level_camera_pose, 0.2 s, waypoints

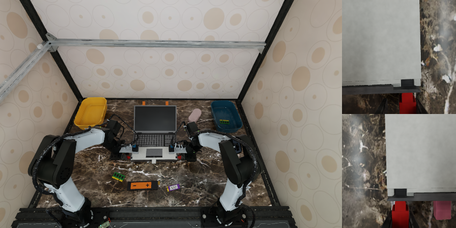R 82 852 409, -36 93 0, -1 -1 100, 17. L -225 847 410, 36 93 1, -3 2 -100, 30. Camera 875, 2 76 65, 100 -2 0
R521713352464593500499499600017 L444712353536593501497502400030

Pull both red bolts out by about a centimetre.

R521713353466594501499499600032 L442709350534594501503500400032
